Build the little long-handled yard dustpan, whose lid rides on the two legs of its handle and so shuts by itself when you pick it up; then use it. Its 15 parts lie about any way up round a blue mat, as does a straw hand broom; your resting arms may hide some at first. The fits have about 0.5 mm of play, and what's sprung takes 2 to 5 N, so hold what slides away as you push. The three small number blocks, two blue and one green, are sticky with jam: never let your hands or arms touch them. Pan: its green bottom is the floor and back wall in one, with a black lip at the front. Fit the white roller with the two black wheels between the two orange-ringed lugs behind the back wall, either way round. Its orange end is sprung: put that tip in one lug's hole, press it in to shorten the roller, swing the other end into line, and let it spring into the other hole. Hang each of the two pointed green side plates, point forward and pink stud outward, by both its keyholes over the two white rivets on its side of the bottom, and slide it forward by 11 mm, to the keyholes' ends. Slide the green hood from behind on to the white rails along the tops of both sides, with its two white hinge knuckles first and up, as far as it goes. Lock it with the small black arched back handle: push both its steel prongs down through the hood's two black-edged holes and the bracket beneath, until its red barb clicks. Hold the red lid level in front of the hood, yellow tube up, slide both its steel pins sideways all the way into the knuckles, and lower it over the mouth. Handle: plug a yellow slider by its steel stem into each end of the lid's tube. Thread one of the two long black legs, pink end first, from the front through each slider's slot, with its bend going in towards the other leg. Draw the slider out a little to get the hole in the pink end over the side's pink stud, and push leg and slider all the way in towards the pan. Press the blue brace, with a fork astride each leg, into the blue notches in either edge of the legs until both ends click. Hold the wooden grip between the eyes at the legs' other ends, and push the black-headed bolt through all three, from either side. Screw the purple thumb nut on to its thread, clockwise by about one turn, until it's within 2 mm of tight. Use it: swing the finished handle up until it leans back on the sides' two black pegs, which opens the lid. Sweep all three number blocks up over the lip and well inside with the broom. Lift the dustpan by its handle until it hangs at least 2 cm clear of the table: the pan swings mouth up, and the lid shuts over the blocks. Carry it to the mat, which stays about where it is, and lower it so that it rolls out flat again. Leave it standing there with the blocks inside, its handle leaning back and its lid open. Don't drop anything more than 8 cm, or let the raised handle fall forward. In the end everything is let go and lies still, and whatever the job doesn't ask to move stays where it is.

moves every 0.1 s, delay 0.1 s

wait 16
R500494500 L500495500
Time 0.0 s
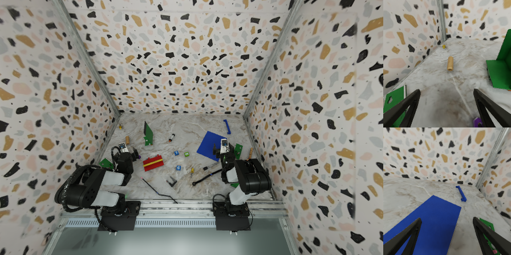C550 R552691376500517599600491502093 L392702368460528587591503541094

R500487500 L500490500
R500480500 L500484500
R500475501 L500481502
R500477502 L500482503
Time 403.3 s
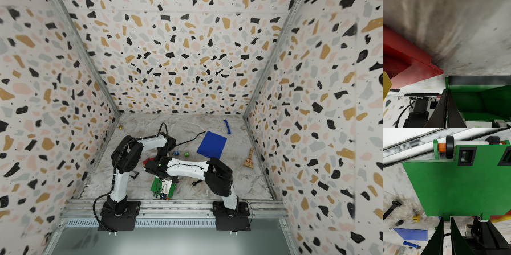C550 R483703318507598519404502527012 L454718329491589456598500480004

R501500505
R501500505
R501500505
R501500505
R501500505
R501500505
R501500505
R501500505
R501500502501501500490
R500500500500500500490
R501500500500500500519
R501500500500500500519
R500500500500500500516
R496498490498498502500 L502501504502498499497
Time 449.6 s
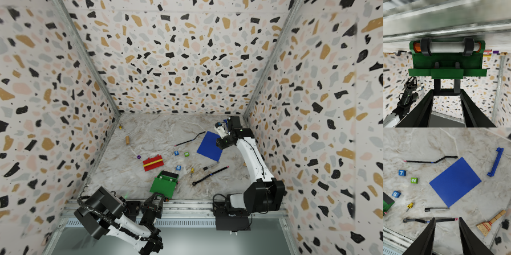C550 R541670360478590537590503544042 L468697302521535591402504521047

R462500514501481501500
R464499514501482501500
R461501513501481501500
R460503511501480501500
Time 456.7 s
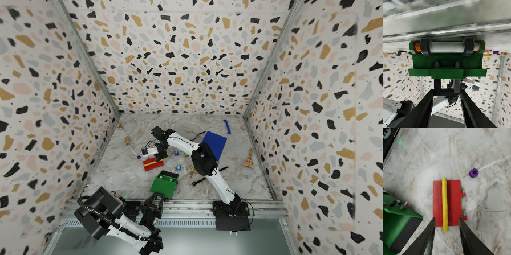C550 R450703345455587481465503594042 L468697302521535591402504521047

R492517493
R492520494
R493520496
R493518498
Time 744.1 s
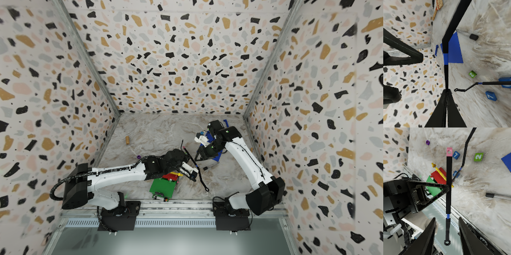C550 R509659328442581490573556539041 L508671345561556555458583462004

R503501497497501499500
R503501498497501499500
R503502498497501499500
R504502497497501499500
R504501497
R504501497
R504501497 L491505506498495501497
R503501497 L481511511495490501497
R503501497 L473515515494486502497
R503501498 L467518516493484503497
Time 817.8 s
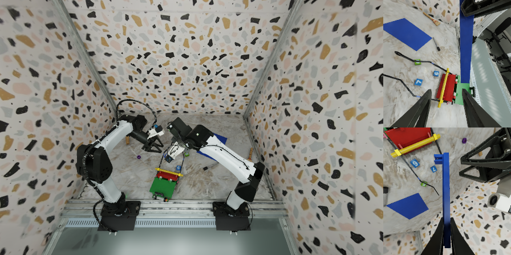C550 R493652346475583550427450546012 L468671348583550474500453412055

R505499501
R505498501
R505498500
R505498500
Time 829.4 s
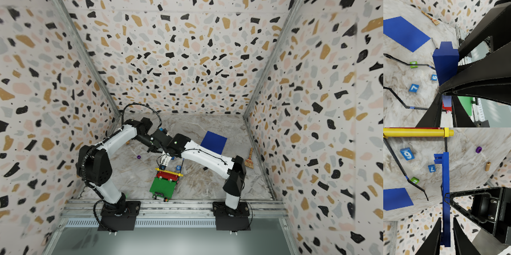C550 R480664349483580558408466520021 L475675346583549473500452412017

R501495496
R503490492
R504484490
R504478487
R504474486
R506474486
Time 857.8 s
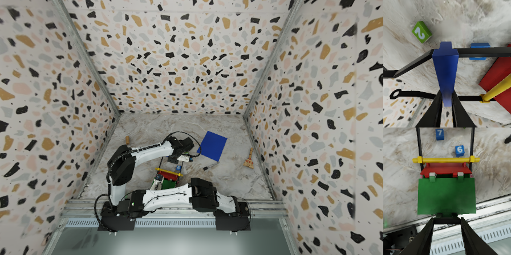C550 R457697300509588547596504473047 L476703359486594532481529406018

L500502500
L500504501
L500504501
L500503501
L500503501
L500503500
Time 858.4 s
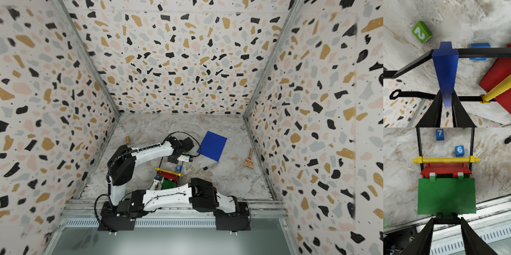C550 R457697300510587548596504473047 L476703359486594532481529406018

L500503500
L500503500
L500503500
L500503500
L500503500
L500503500
L500503500
L500502500
L500502500
L500501500500500500529
R500500500 L500500500500500500529
L500499500500500500523
L501496499
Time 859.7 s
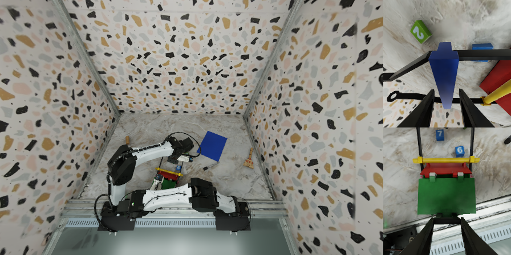C550 R457697300510587548596504473047 L476705359486594532481529406045

L500494499
L500494498
L500495498
L500494498
L500495498
L500494498
L500494498
L500494498
L500494498
L499494498
L499495498
L500490496
L501485495
L502478492
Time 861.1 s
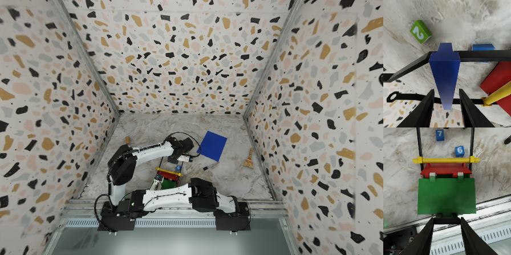C550 R457697300510587548596504473047 L475705359486594532481529406045

L505472492
L506474494
L506473493
L506473492
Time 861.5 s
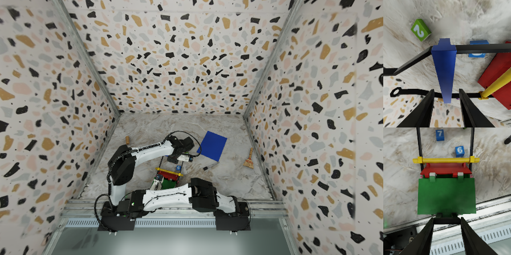C550 R457697300510587548596504473047 L475702358484594531481528406045

L506471492
L506474493502500497500
L504476493502500498500
L504476494502500498500
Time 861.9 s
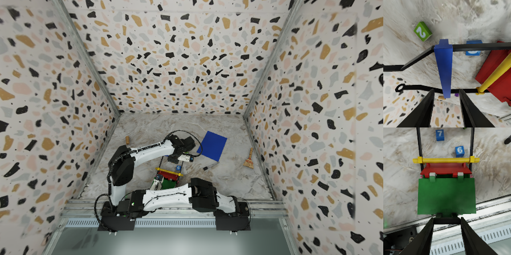C550 R457697300510587548596504473047 L476699357484594530480527406045

L505474494503499497500
L506474494503499497500
L505475493503499497500
L504477495503500497500
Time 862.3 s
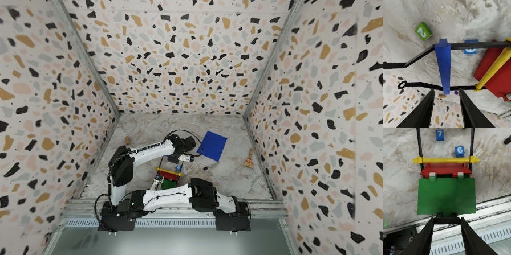C550 R457697300510587548596504473047 L477697356483594530480527406045

L503479496503500497500
R500500500500500500529 L502481497503500497500
R500500500500500500529 L503481498503500497500
R500500500500500500525 L503480498503500496500
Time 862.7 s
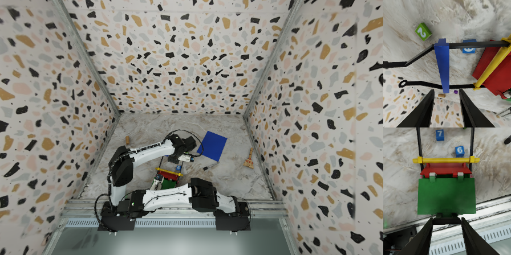C550 R457698300510587548596504473062 L477696355483594530480526406045

R499499498 L503481498503500496500
R499498497 L504481498503500496500
R499498498 L504481498503500496500
R499498498 L504481498503500496500
R499498497 L504480498503500496500
R499498498 L504481498503500496500
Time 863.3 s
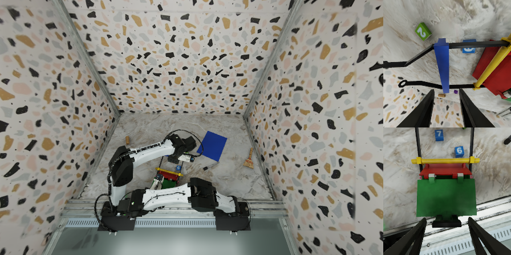C550 R458698301511587548596503473075 L476696355483594530480526406045

R499498497 L503482498503500496500
R499498497 L502486498502499497500
R499498497 L502488498502499498500
R499498498 L503489498
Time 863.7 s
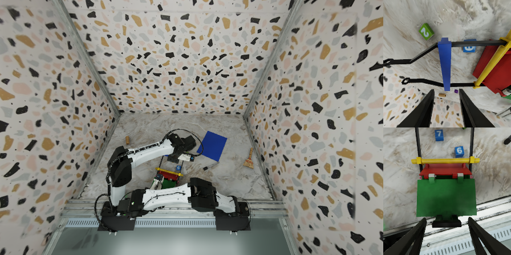C550 R458698301511587548596503473075 L477694355484594531480527406045

R499498498 L503489498502500498500
R499498498 L503489498502500498500
R499498498 L503490498
R499498498 L503490498
R499498498 L503490498
R499498498 L503490498
R499498499 L503490499
R499498500 L502490499
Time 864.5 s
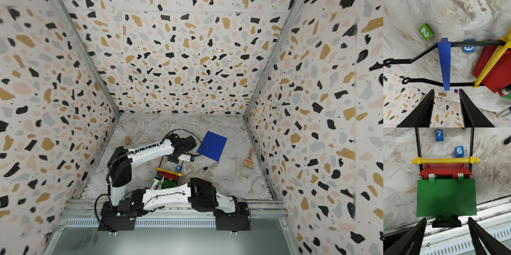C550 R458698301511587548596503473075 L477693355484594531480527406045

R500498500 L501492500
R499498500 L500493500
R500498499 L500494500
R500498499 L500494500
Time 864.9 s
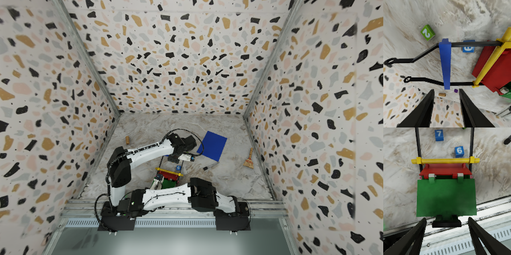C550 R458698301511587548596503473075 L477692355485594531481528406045

R500498500 L500495500
L500495501
R500498500 L500495501
R499498499 L501495500
R500498499 L500495501
R499498500 L500495501
L500495501
R500498500 L500495501
R499493497 L494495509502494495509
R498488494 L488495518503487492509
R498483491 L482497526504482489505
R499483489 L478501531504478488500
R502485488 L477505530503478487500
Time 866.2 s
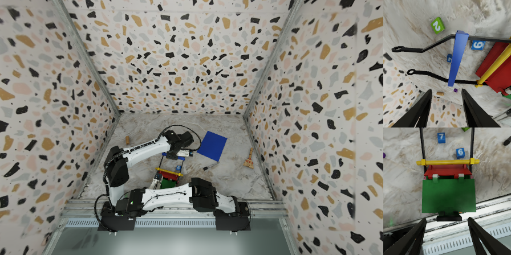C550 R456694300508587548596506473075 L473689360487593534493533406053

R503487488 L478507527503479487500
R504493491 L478507526503479486500
R504498494500501497500 L478505527504478485500
R505502497500501497500 L477504527505478485500
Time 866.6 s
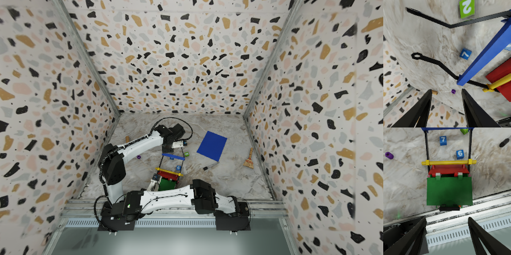C550 R455689297508587548596506474075 L464689369490593535519536409053

R503504497 L477503527505478485500
R507502507499504499473 L475503526505479485500
R512501518498507499473 L475503527506479485500
R519499528496511499486 L476504523506481486500
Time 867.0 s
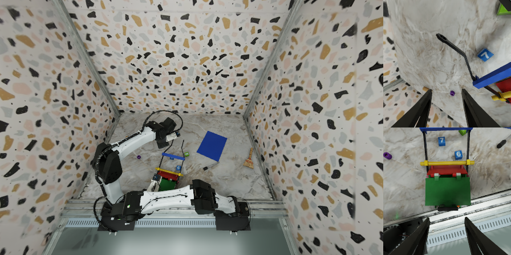C550 R456689298510587548596505473056 L454689377492592538543537418053

R524496536495514501500 L479503521506483487500
R523490534494515504500 L483503519505485488500
R524487529493514506500 L483503518505486488500
R524488525493514507500 L481504518505485489500
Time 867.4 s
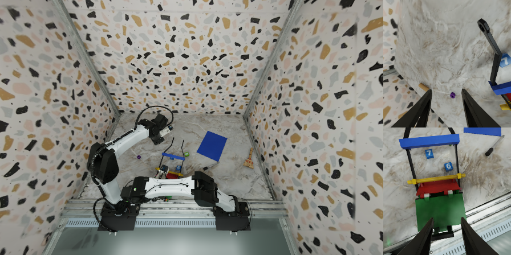C550 R464690311519587545591501459049 L445689383494591541561536429053

R526492523493514506500 L480504517505486489500
R527494523492515507500 L479504517506485489500
R529495523492515507500 L478504517506485489500
R528496521492515507500 L479504516506486489500
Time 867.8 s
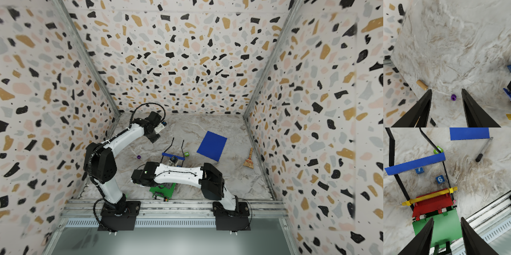C550 R474688322524589538584501446049 L437689387494590544574533441053

R529497519492515508500 L478504516506486489500
R530499517492514508500 L477505515507486489500
R530501516492514508500 L477505515507486490500
R530503515491513509500 L477505515507486490500
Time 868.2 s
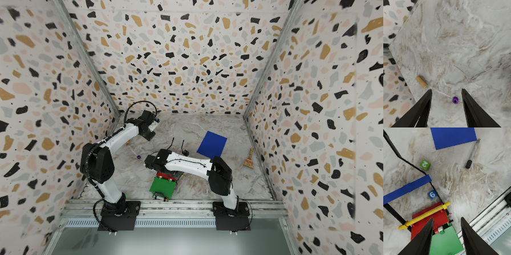C550 R487688332527592530573500432049 L429690390493589546584530455053

R530505514491512510500 L476505516507486490500
R529507512491511510500 L476506515507486490500
R528509511491510512500 L475508513507485490500
R527512510490510513500 L475509512507485490500
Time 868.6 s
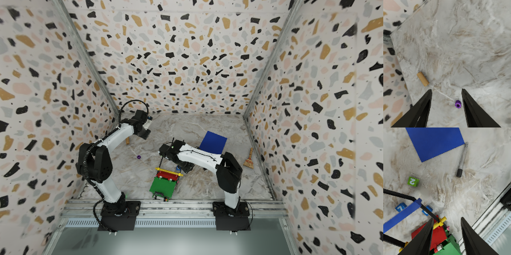C550 R501690340527594519562498421049 L420691392492587548592525470053

R526514509490509513500 L475509512507486490500
R524516508491507515500 L474510511507486490500
R523518507492506517500 L473511511507485490500
R522519506493505518500 L474512509507486490500
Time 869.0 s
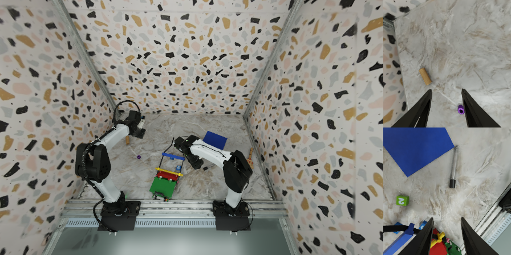C550 R514696344522597508551495414049 L410694393490586549597520486053

R520518506494504519500 L471516508507484490500
R517519506496503520500 L467521507506482489500
R508513503498501518500 L475517507506486491500
R502510503499500516500 L474519506506486491500
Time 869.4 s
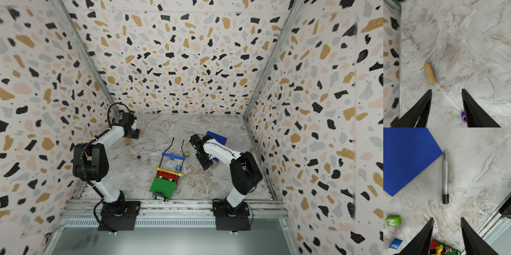C550 R527702346512599499543494410049 L400699393487586550599512505053

R498507503501499515500 L477523505505487491500
R498507502501499514500 L476525503504487491500
R497503501501499511500 L477524503504488492500
R492499502501499509500 L482523504503490493500
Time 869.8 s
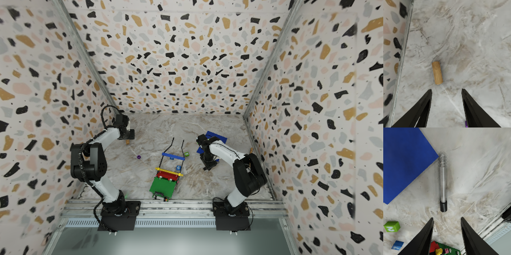C550 R531705346504600498541496409049 L391702392485585551598506520053

R490498501501498508500 L487523503502492494500
R490498500501499507500 L489521503502494494500
R491498500501499507500 L492520502502496495500
R491498500501499507500 L492519502502496496500
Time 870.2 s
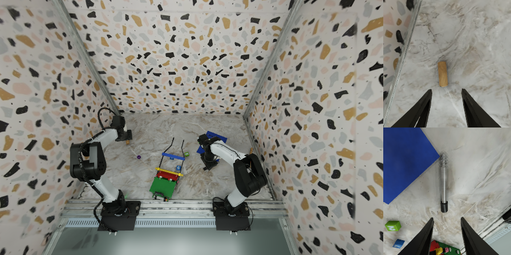C550 R530706347502600498542497409049 L387704392483584551596501529053

R492498500501499507500 L493519502501496496500
R492498500501499506500 L492519502501496496500
R492498500501500506500 L491519501501496496500
R492498500501500506500 L493519501501497496500
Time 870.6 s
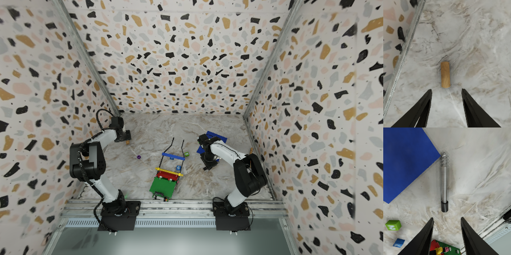C550 R530706347501600498542498409049 L385706391483584551594499533053

R492498500501500506500 L496518501500499497500
R492498500501500506500 L498516502
R492498500501500506500 L499516502
R492498500501500506500 L499515502
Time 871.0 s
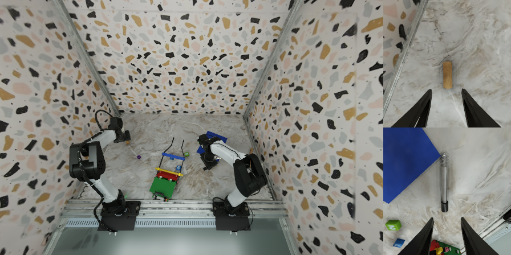C550 R530706347501600498542498409049 L384707391482584551594498535053

R494498499501500505500 L499515502
R496499499501500504500 L499515502
R498500499 L499515502
L499515502
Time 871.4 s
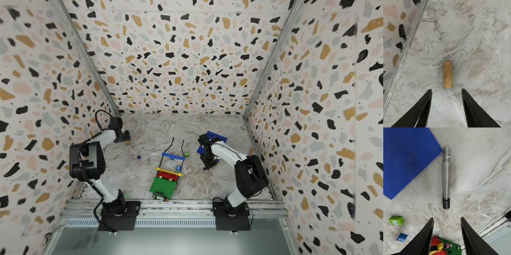C550 R528705347497600499542501409049 L384707391483584551594498535053

L499514502
L499508502
L500502502
L500499502
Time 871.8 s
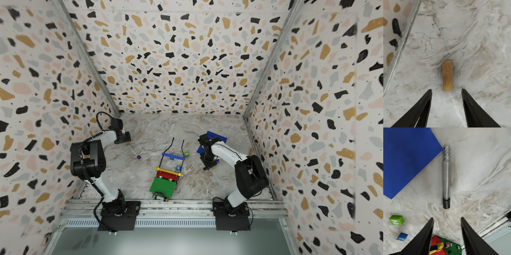C550 R528705347496600499542501409049 L384711391484585550594497535053

hold
hold
hold
R500506500500499499500
R500512500
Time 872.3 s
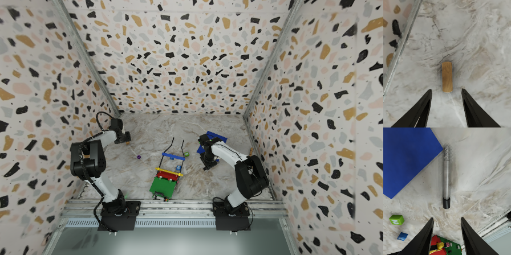C550 R528705347495600499542501409049 L384711392484585551594496535053

R500518500
R500521501500500498500
R499516502
R499516503
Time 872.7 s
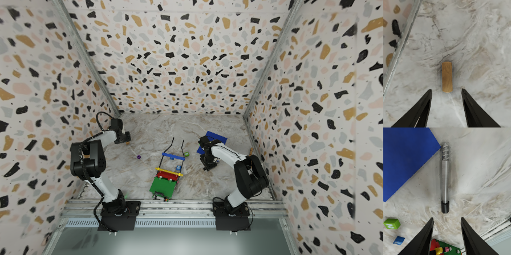C550 R529709346495600500543502410049 L384711392484585551594496535053

R500516503
R501518502499500497500
R501515501499500497500
R501513501499500497500
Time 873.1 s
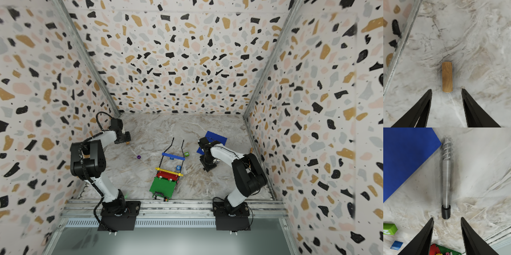C550 R528712346495600500543502410049 L384711392484585551594496535053

R502513501500500497500
R502514501499500497500
R502516500499500496500
R502513501499500496500
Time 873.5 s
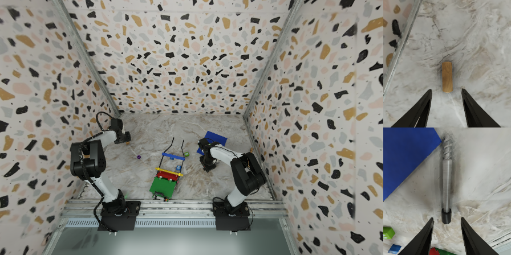C550 R528714347495600500543502410049 L384711392484585551594496535053

R502510501500500497500
R502507500500500497500
R502507500499500497500
R502506500499500496500
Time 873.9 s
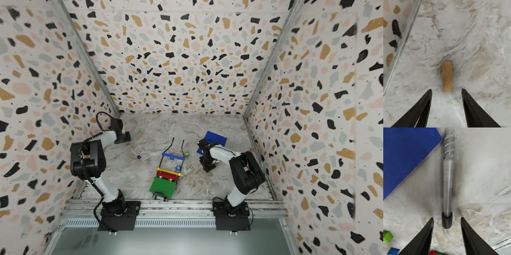C550 R528716347495600500543502410049 L384711392484585551594496535053

R502505500499500497500
R502505500499500497500
R502505500499500497500
R502505500499500497500
R502505500499500497500
R502505500499500497500
R501503500
hold
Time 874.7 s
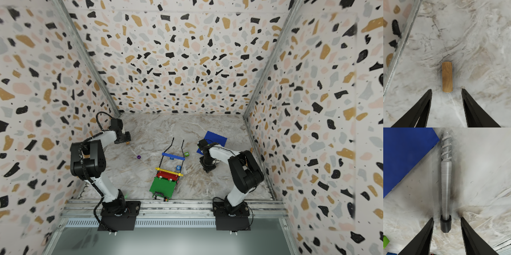C550 R529717347497600499543500410049 L384711392484585551594496535053

hold
hold
R499500501501500499460
R499500501500500499460
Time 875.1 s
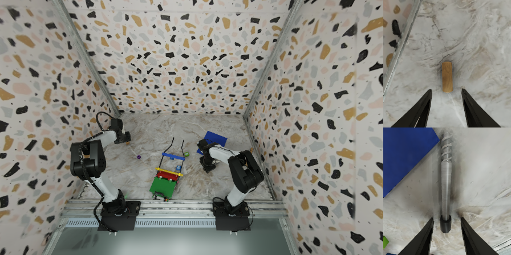C550 R529717347498600499543501410038 L384711392484585551594496535054

R500500500500501499472
R500500500499501500483
R500500500499501500484
R500500500499501500484
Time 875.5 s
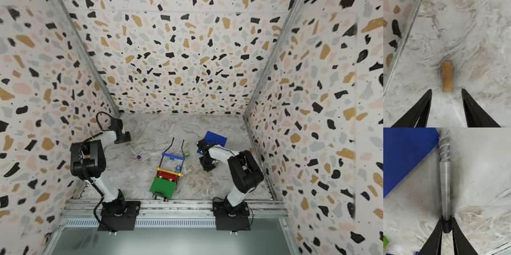C550 R529717347498600500543501410017 L384711392484585551594496535054

R500492499
R500485499
R500478499
R500472500
R501477500501496501490
R503482500501491501490
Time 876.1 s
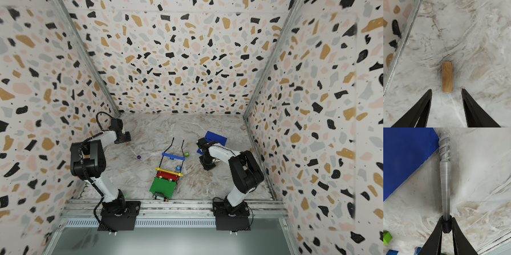C550 R529715347499600499543499410017 L384711392484585551594496535054

R505488499500486501490
R505491501501483501490
R505491502501482501490
R505491503502481501490
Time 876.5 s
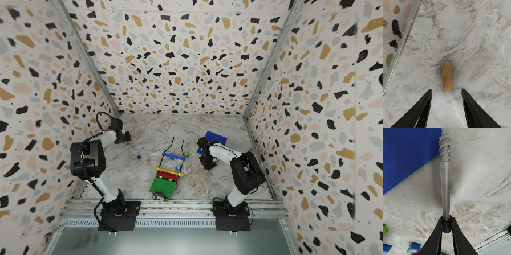C550 R529713346499600498554499416017 L384711392484585551594496535054

R506491503502481501490
R506491503502480501490
R507491503502480501490
R507491502502480501490
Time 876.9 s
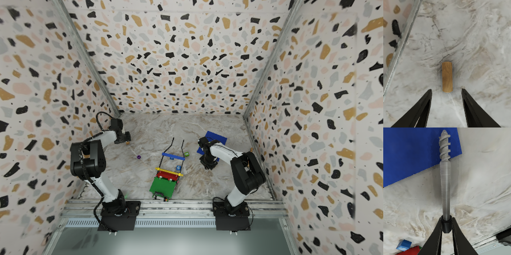C550 R529712346499600498568499427017 L384711392484585551594496535054

R507492502502479501490
R507492502501479501490
R507493501501478501490
R507493501501478501490
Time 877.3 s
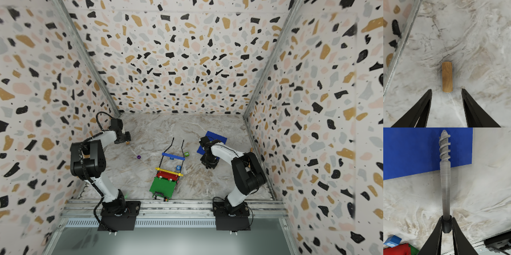C550 R529712346499600498580499439018 L384711392484585551594496535054

R507493500501477501490
R508493500501476501490
R508493500501476501490
R509494500501475501490
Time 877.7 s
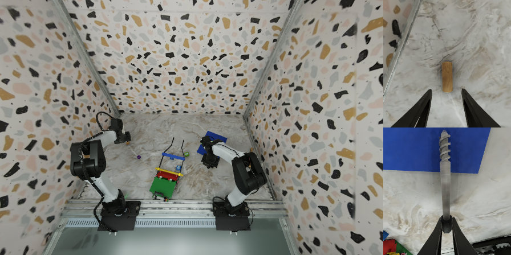C550 R530712345499600498592500460018 L384711392484585551594496535054

R509494499501474500490
R509495498501473500490
R508495498501472501490
R509495498500472501490
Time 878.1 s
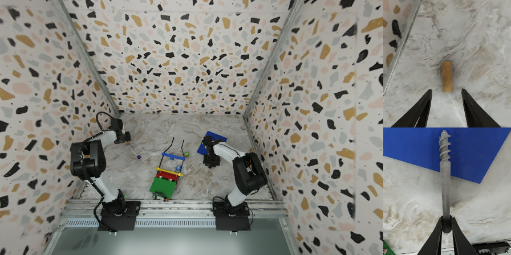C550 R532712344500600498599499483018 L384711392484585551594496535054

R509494499501472501490
R508494499501471501490
R508494498500471501490
R508495499500471501490
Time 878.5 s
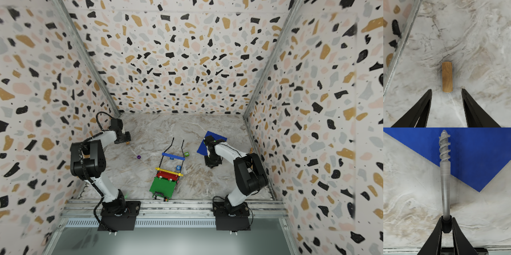C550 R534712343501600497600499510018 L384711392484585551594496535054

R508495498500471501490
R508495498500471501490
R508495497500470502490
R508495497500470502490
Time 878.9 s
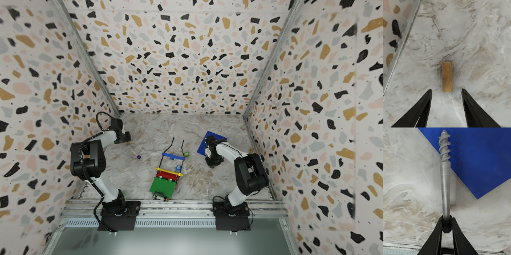C550 R537712341502600497593499536018 L384711392484585551594496535054

R508495497500470502490
R507495497500470502490
R507495497499471502490
R507495497499471502490
